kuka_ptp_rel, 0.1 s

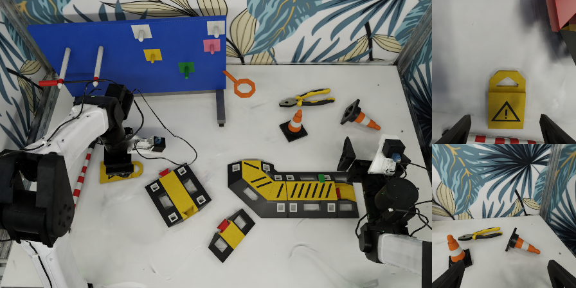R joints -8 82 12 66 -3 1, 366 -343 160, 99 -7 -8, -8 -100 -2, 91. L joints -8 116 86 -60 -3 74, 375 265 53, -1 6 -100, -99 -14 0, 76. Camera -10 -2 861, 48 2 -88, 1 -100 -2

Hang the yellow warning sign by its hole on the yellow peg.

L: PTP_REL {A1 0.07, A2 0.07, A3 -1.10, A4 1.99, A5 0.15, A6 0.54}
L: GRIP(74.9)
